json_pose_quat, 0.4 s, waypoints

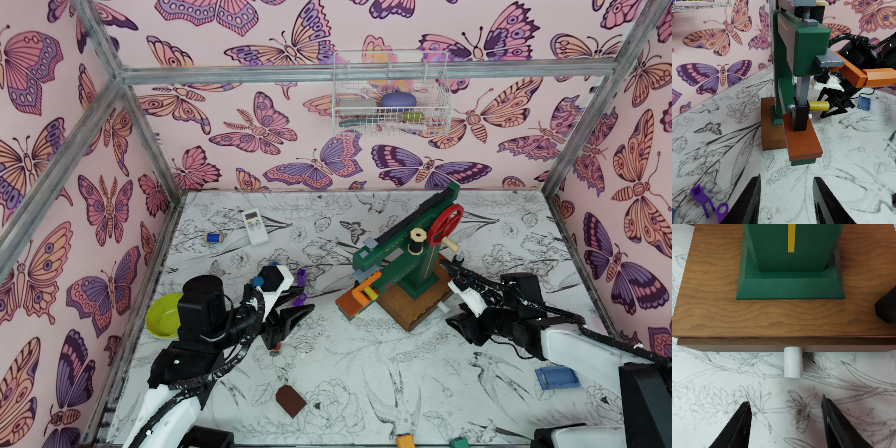R 299 -197 56, 50 46 -73, 66 -75 -2, 49. L 235 139 249, 51 -82 -25, -85 -53 1, 38. Camera -108 70 880, 64 1 -77, 0 -100 -2
{"right": {"position": [0.299, -0.197, 0.056], "rotation": [0.138, -0.874, -0.322, -0.337], "gripper": 0.049}, "left": {"position": [0.235, 0.139, 0.249], "rotation": [0.300, 0.694, -0.382, 0.532], "gripper": 0.038}}

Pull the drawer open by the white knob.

{"right": {"position": [0.329, -0.180, 0.025], "rotation": [0.132, -0.872, -0.311, -0.356], "gripper": 0.048}, "left": {"gripper": 0.037}}
